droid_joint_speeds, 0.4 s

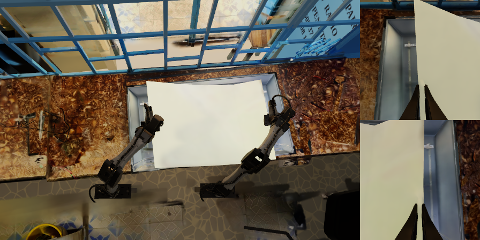R joints -40 126 115 -55 -16 -43, 429 -610 140, 47 -4 -88, 9 -99 9, 9. L joints -37 103 83 -40 -21 -36, 392 89 155, 58 1 -82, 6 -100 4, 11. Camera 13 2 1656, 25 -5 -97, 0 -100 5

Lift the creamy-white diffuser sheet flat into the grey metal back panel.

[-0.08, 0.21, -0.03, 0.09, -0.17, 0.02, 1.00, 0.07, -0.02, -0.48, 0.59, 0.16, -0.01, 1.00]
